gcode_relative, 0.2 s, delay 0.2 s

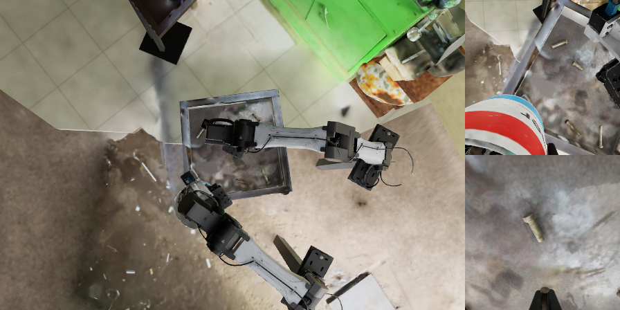R 425 -50 59, 9 2 -100, 7 -100 -1, 6. L 426 120 219, 40 -32 -86, -46 -88 11, 9. Camera 377 57 1426, 3 -5 -100, -87 -49 0

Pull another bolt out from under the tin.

T1 G91 G1 X-20.7 Y-1.4 Z-0.7 A-0.5 B0.4 C-8.2 S0.0
T2 G91 G1 X0.0 Y0.0 Z0.0 A0.0 B0.0 C0.0 S0.0
